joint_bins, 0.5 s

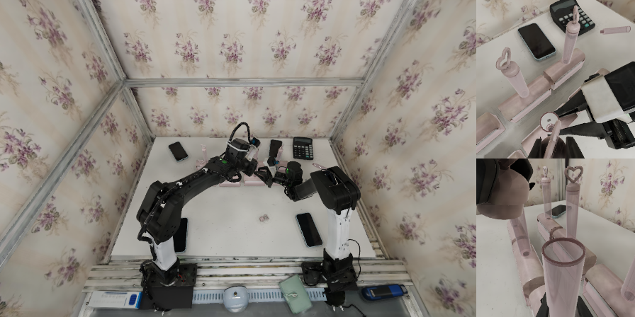R joints 16 122 49 60 -46 -7, 420 -52 103, 44 89 -14, 89 -45 -3, 19. L joints -38 104 82 -16 5 2, 403 -31 197, 56 -55 -61, -68 -73 3, 20. Camera -133 56 875, 63 -2 -77, -2 -100 1

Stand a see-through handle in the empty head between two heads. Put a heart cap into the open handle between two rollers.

128 128 128 129 126 129 36 126 144 164 110 127 125 40
